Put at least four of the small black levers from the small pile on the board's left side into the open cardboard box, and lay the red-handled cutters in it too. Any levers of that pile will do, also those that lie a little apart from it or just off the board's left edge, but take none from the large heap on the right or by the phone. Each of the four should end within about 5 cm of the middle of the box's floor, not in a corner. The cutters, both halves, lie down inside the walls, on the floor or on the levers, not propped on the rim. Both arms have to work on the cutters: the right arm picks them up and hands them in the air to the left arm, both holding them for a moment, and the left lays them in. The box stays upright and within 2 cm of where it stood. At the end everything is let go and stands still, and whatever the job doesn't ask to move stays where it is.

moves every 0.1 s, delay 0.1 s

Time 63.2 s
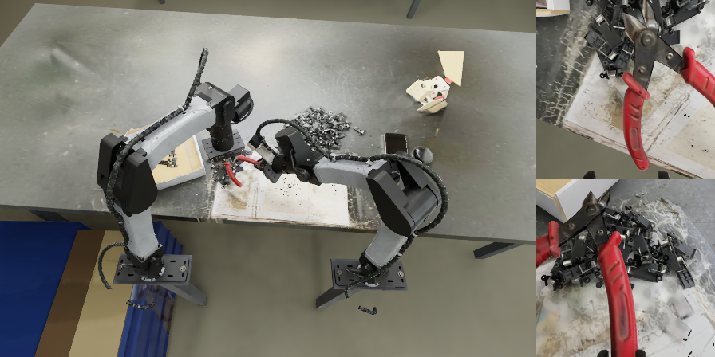C560 R496697374436566539551499586016 L475683366499600499591501541035

R500502499
hold
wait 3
L501512501500502500500
L502522502500504500500
L502531502500505501500
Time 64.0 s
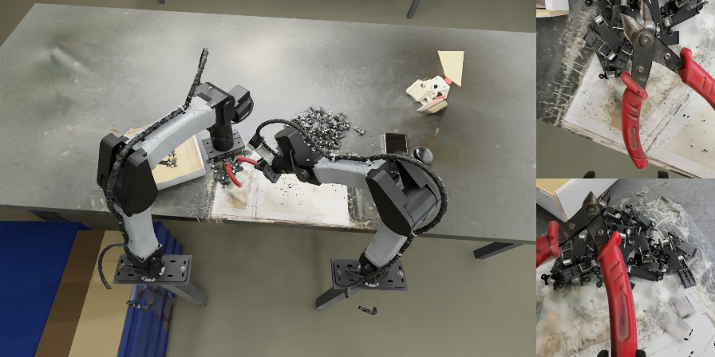C560 R496697374436567538551499586016 L475683366500600499591501541035

L502532502500505501500
L503529504500505500500
L503523504500504500500
L502522503
L500522502
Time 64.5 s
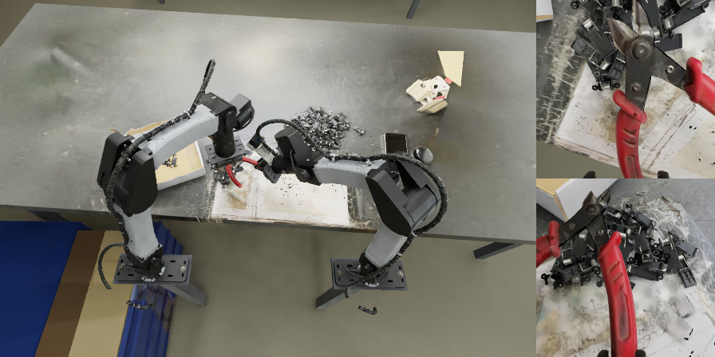C560 R496697374436567538551499586016 L475690366500600500593500537035

L499524500
L499523500
L499523500
L499524500498501502500
L498523499498501502500
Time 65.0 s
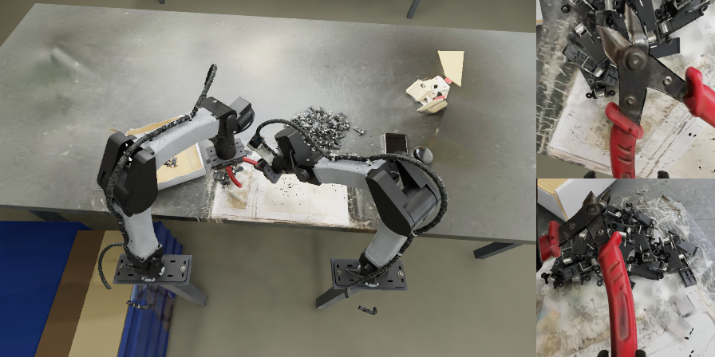C560 R496697374436567538551499586016 L476694367501600501593499537035

L498521498497501502500
L498518499497501502500
L498516499497501502500
L497516498497501503500
L497516498497501503500
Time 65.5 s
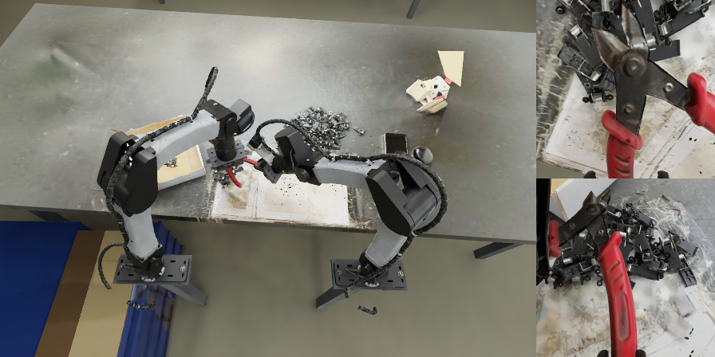C560 R496697374436567538551499586016 L476695367502600501593498537035

L497514498497501503500
L498508499
L499502500
hold
L499499500500500500465
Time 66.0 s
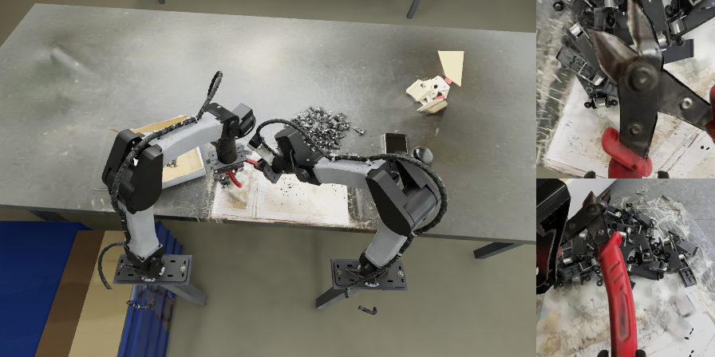C560 R496697374436567538551499586016 L476699367499600498593501536035

L499499500500500500465
L498499499500500501480
L499499499500500501480
L499499499500500501480
hold
L498499499
L498499499
L498499499
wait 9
R501500500500500500524
R501500500500500500524
R500500500500500500520
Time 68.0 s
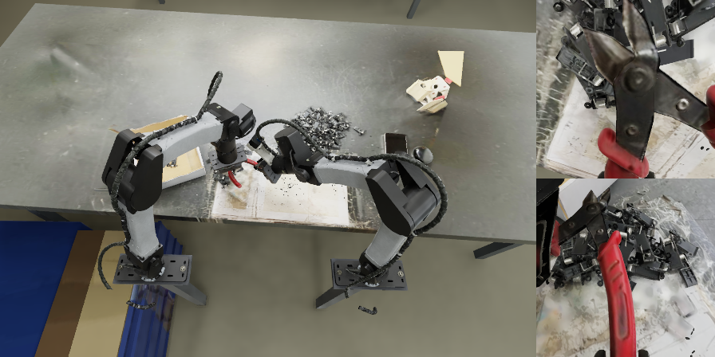C560 R496697374436567538551499586029 L475699366498600498593503536021

L504500503501500497490
L507500504502500496490
L507500504502500496490
R510496494 L494499508502503496490
R519492489 L480498512501505497490
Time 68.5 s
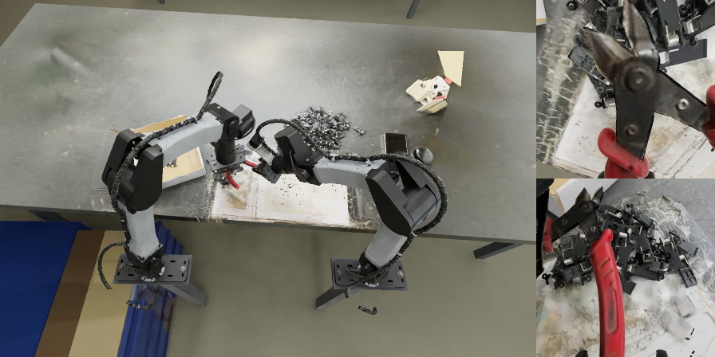C560 R496697374436567538551499586039 L474700366496600498593504536020

R528488482 L468496515501508497490
R534486478 L462493518501509497490
R535488476 L461492518501511497490
R534491474498497499500 L463493516501513497490
R534494472496497498500 L462494515500514498490
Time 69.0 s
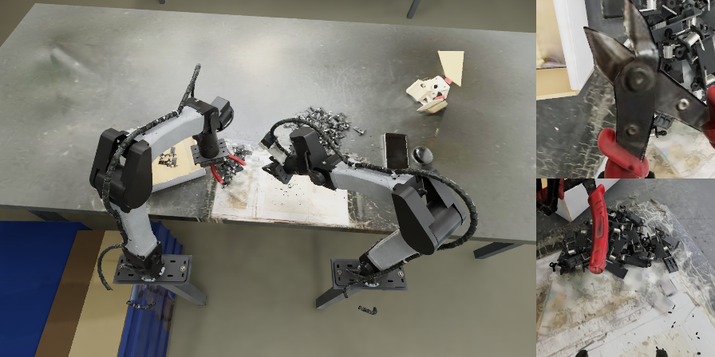C560 R505689370435564542552497585039 L460699372497600498596503529020

R534495471496497498500 L462495514500514498490
R533495472496497498500 L462495514500514498490
R532497471495497497500 L462494514501514498490
R522503477495497497500 L462493514501514498490
R513510481494497497500 L462492515501514498490
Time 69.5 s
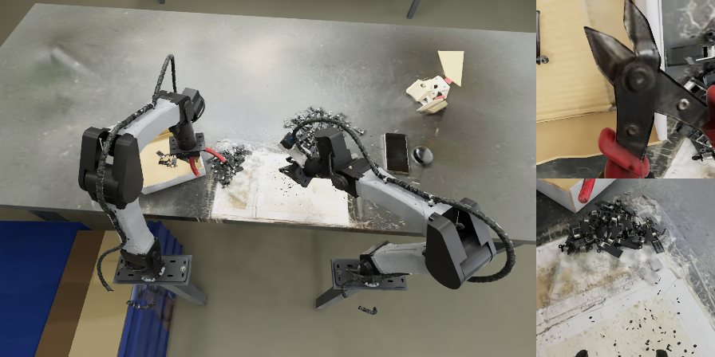C560 R517681364435563543552496585039 L444699378498600498598503518020

R506515485494497497500 L462491517501514498490
R505515487494497498500 L462491520501514498490
R505513489495498498500 L462494520501514498490
R504512490496498498500 L462499518499514499490
R503510492497499499500 L462503516498514499490
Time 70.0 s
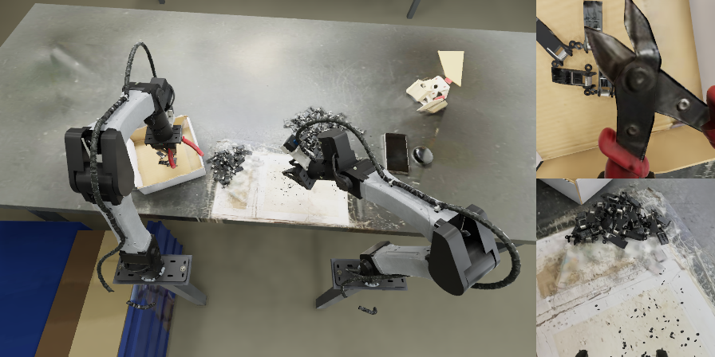C560 R519682361435565540551498586039 L427695384498600500600502505020

R502504495 L462503517498513499490
R501500498 L465512516499512499490
R500497500 L469520515499511498490
R500497501 L479532511499509498490
L487538511501506499490
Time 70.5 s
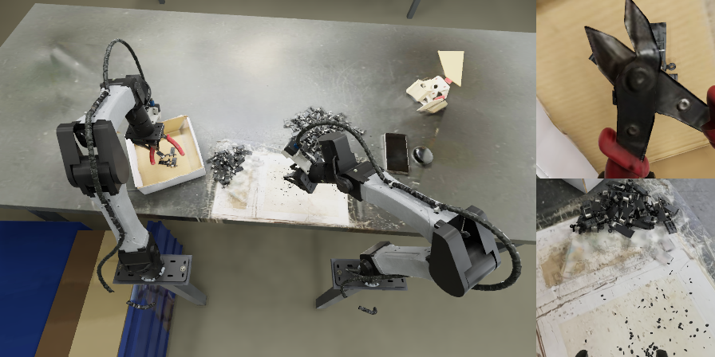C560 R520684359436566538550500587039 L412698388498600498600502494020

L493542510501504499490
L495542509501503499490
L495536509
L496529508
L497519507
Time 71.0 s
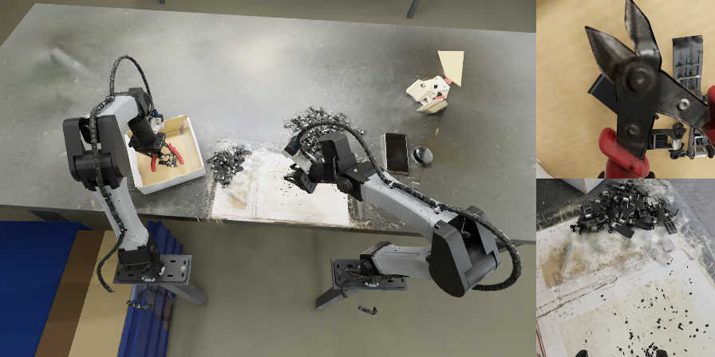C560 R520684359435566538550500587039 L410712390498600497599501489020

L497512506
L497510504501499499521
L498509503500499499521
L498509501499499499517
L498509500
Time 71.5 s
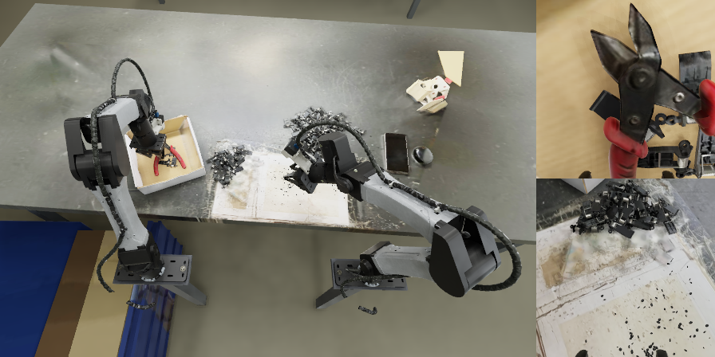C560 R520684359435566538550500587039 L410713391498600499599502489040

L498508500
L499506500
L500490500
L501475501
L501462499
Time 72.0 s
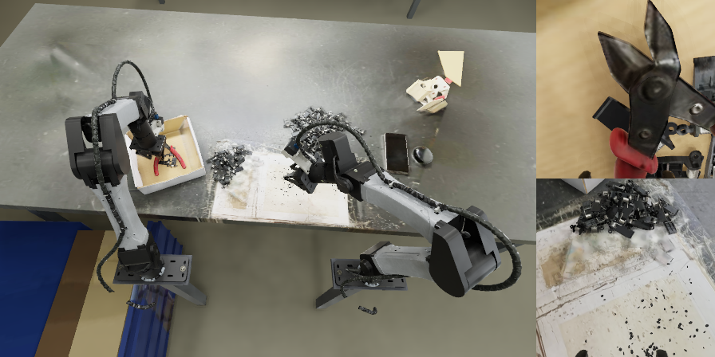C560 R520684359435566538550499587039 L409715391498600497599502489040

L501452498
L502460496
L502458493
L502460492
L502461492
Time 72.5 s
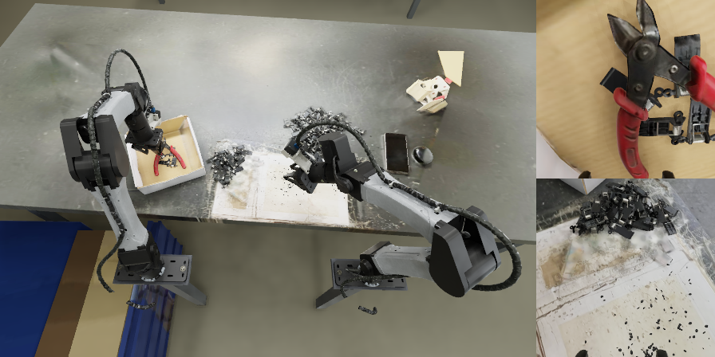C560 R520684360435566538550499587039 L409706390498600496599501489040

L502465495503500500500
L502468496503500500500
L502470496503500500500
L502472496503500500500
L501471497504500500500
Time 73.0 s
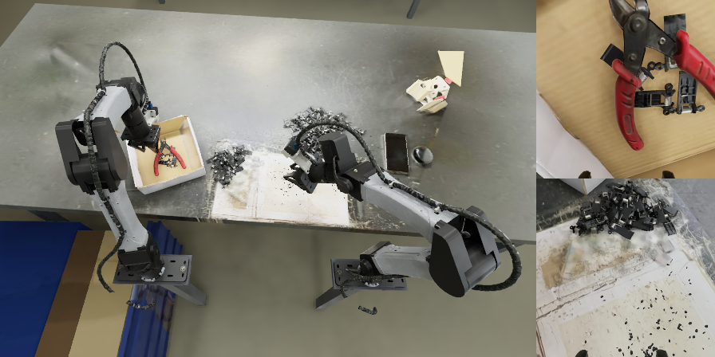C560 R520684360435566538550499587039 L409700388498600495599501489040

L501471498504500500500
L501472498504500500500
L501472498504500500500
L501475498504500500500
L501477499505500500500
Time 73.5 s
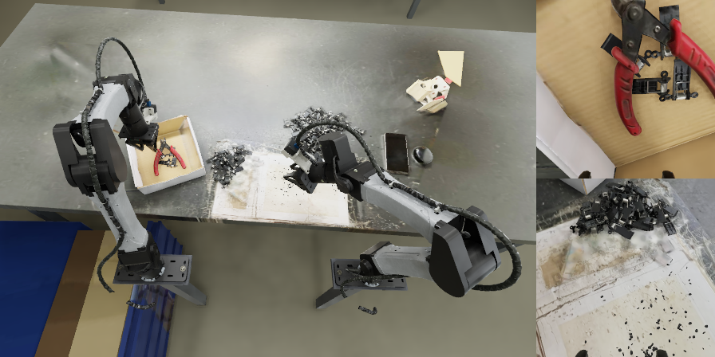C560 R520684360435566538550499587039 L409696387499600495599501489040

L501480500505500500500
L501481500504500500500
L501483500504500500500
L501483500504500500500
L501484501504500500500
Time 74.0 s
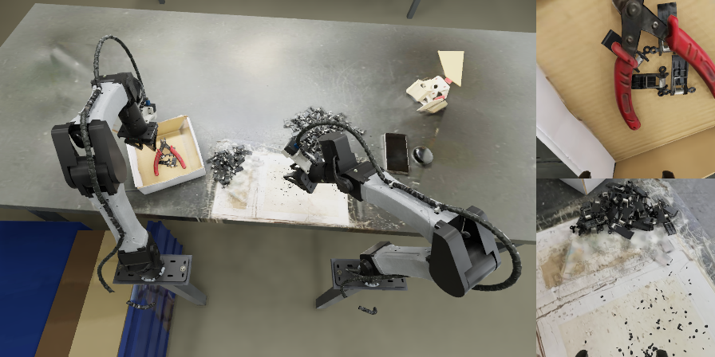C560 R520684360435566538550499587039 L410694386498600496599501489040

L501489502503500500500
L501496501
hold
L501503499
L501503500
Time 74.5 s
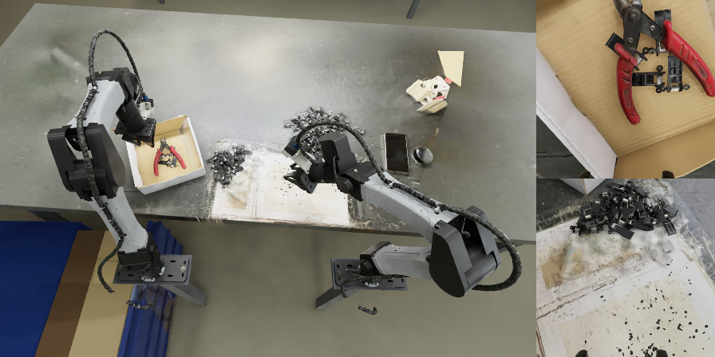C560 R520684360435566538550499587039 L410690386498600499599502489040

L500502500
L500503500
L500502500
L500502500
L500502500
L500502500
L500502500
L500502500
L500502500
L500502500
L500502500
L500502500
L500502500
L500502500
L500502500
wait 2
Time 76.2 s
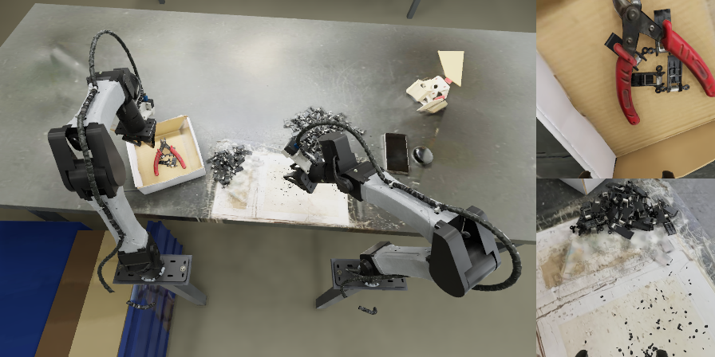C560 R520684360435566538550499587039 L410690386498600499599502489040

done
